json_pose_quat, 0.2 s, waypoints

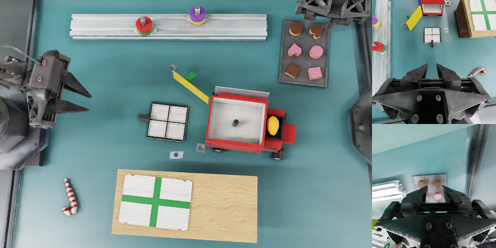R 260 -298 41, 2 1 -100, -17 -98 -1, 43. L 44 243 101, -8 -66 -75, -99 12 0, 25. Camera -167 -9 796, 23 4 -97, 1 -100 -4
{"right": {"position": [0.260, -0.298, 0.041], "rotation": [0.005, -0.996, 0.088, -0.010], "gripper": 0.043}, "left": {"position": [0.044, 0.243, 0.101], "rotation": [0.268, 0.619, -0.700, 0.234], "gripper": 0.025}}

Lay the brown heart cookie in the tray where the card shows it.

{"right": {"position": [0.258, -0.303, 0.039], "rotation": [0.003, -0.996, 0.094, -0.007], "gripper": 0.042}, "left": {"position": [0.044, 0.243, 0.100], "rotation": [0.267, 0.620, -0.700, 0.235], "gripper": 0.026}}
